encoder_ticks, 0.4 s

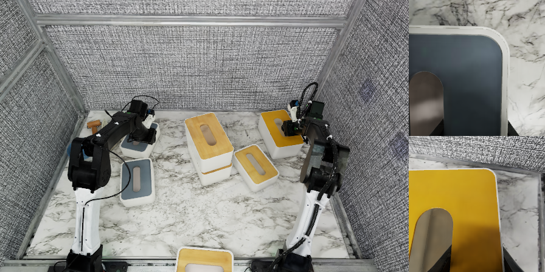R joints -18 131 104 -24 -20 -21, 573 -432 78, 66 14 -73, 18 -98 -3, 47. L joints -10 134 110 -43 3 5, 534 203 39, 37 -11 -92, -27 -96 1, 48. Camera -137 -43 881, 63 -1 -77, 0 -100 1
1845,3537,3231,1770,1816,1809,47,1938,3572,3297,1556,2079,2101,48

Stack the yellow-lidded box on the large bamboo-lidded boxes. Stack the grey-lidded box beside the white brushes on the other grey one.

1855,3517,3345,1652,1833,1817,28,1934,3551,3419,1432,2075,2102,28
